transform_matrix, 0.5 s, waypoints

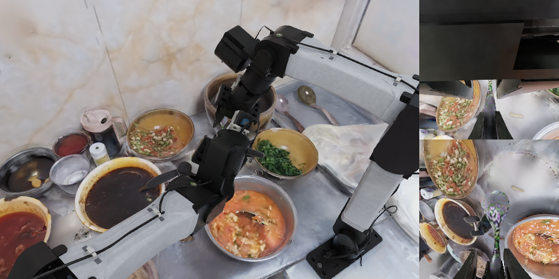R 331 -183 226, 26 33 -91, -61 -68 -42, 32. L 304 -161 215, 79 -51 -34, -61 -66 -43, 13. Camera -74 84 710, 58 -34 -74, -50 -87 0
right matrix: 0.750 -0.607 0.261 0.331 -0.661 -0.676 0.325 -0.183 -0.021 -0.417 -0.909 0.226; gripper: 0.032
left matrix: 0.001 -0.611 0.792 0.304 -0.549 -0.662 -0.510 -0.161 0.836 -0.434 -0.336 0.215; gripper: 0.013

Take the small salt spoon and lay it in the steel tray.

right matrix: 0.743 -0.613 0.269 0.331 -0.669 -0.679 0.303 -0.185 -0.004 -0.405 -0.914 0.213
left gripper: 0.000
